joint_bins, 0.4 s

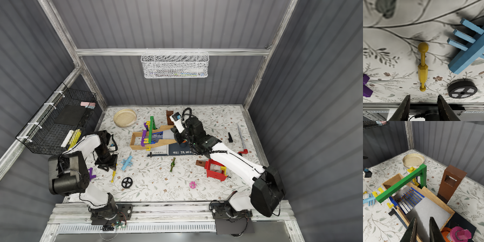R joints 37 80 62 -6 -5 -3, 340 -15 259, 64 64 -42, 70 -71 -1, 16. L joints 11 94 59 -71 -2 9, 204 350 60, -28 -2 -96, 3 -100 1, 34. Camera -119 -55 894, 63 0 -78, -1 -100 -1

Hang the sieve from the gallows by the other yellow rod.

128 128 128 128 128 128 43 128 128 128 128 128 128 99
